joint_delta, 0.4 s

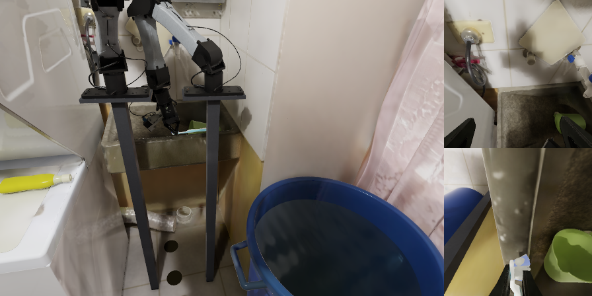R joints 47 149 48 0 9 -47, 166 -14 15, 0 -24 -97, 100 9 -3, 14. L joints 19 45 44 -33 17 9, 276 197 480, 85 -1 -53, 0 -100 2, 92. Camera -805 -38 550, 83 -16 -54, -17 -99 4

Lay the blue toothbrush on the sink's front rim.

R503505499507503510494
